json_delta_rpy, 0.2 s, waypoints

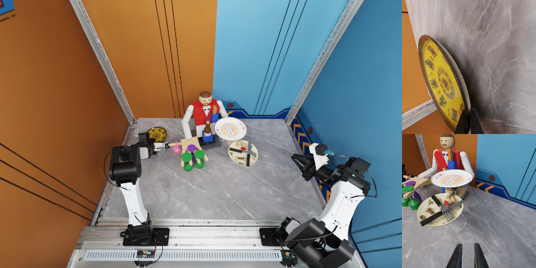R 250 -337 287, 80 56 -24, 57 -82 0, 14. L 523 370 18, 75 3 -66, -66 -1 -75, 5. Camera -123 55 885, 64 1 -77, 0 -100 -1

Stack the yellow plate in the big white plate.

{"right": {"position": {"x": 0.2, "y": -0.1, "z": -0.5}, "rotation": {"roll": -0.7, "pitch": -0.7, "yaw": 0.0}}, "left": {"position": {"x": 0.9, "y": -0.7, "z": 1.9}, "rotation": {"roll": 0.1, "pitch": -0.4, "yaw": -0.1}, "grip": 0.00}}
